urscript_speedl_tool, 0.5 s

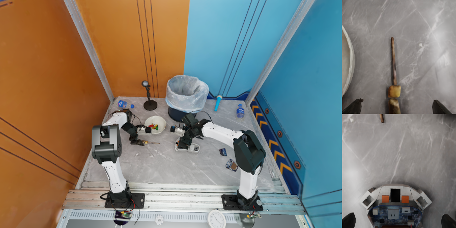R 74 804 446, -42 90 13, 26 -2 96, 93. L -164 808 457, 54 84 -7, -12 0 -99, 80. Camera 865, 1 77 64, 100 -1 0

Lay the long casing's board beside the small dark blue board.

speedl(in_tool([0.000, 0.001, 0.000, 0.00, 0.00, 0.00]), a=5) # right
rq_move(1) # right
speedl(in_tool([0.029, -0.001, 0.001, -0.03, -0.13, 0.05]), a=5) # left
rq_move(37) # left
